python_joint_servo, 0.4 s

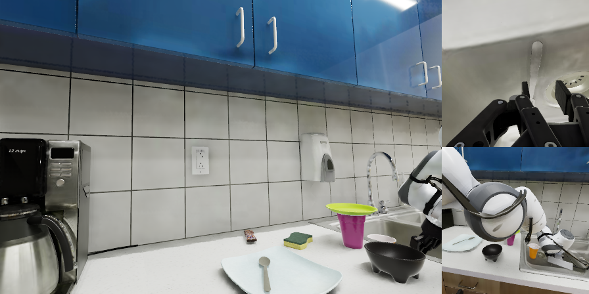R joints -50 70 4 -63 37 152 -74, 592 -599 49, 50 -8 -86, 16 99 0, 36. Camera 14 457 417, 93 -35 8, -35 -94 -2
arm.servo_j([-0.876, 1.224, 0.068, -1.095, 0.638, 2.661, -1.290])
arm.gripper.move(0.036)

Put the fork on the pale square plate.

arm.servo_j([-0.842, 1.372, 0.025, -0.876, 0.592, 2.599, -1.199])
